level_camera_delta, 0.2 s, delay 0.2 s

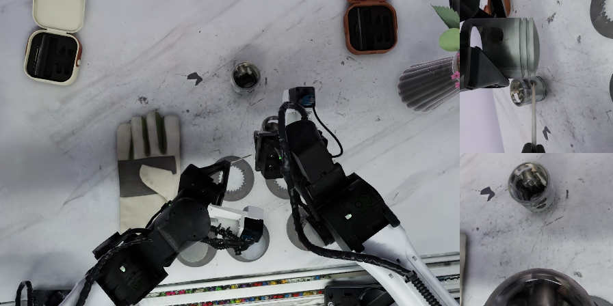R 94 711 64, -26 83 49, 96 26 8, 59. L 3 695 7, 51 59 62, -17 78 -60, 2. Camera 865, 2 100 5, 100 -2 0

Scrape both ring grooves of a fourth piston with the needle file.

R483490497509465524460 L497499509499523484498
